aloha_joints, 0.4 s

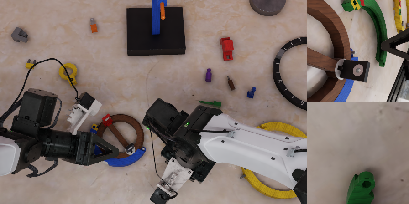R joints 52 102 59 -47 0 -93, 181 -75 29, -1 0 -100, 59 81 0, 26. L joints -19 87 26 -1 55 -17, 203 95 59, 0 -86 -51, -28 -49 82, 30. Camera -6 -1 845, 39 0 -92, 0 -100 0
[-0.324, 1.525, 0.459, -0.018, 0.961, -0.288, 0.32, 0.912, 1.783, 1.032, -0.827, -0.007, -1.621, 0.28]

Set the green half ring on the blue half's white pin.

[-0.324, 1.525, 0.459, -0.018, 0.960, -0.288, 0.32, 0.916, 1.808, 0.997, -0.765, 0.005, -1.617, 0.28]
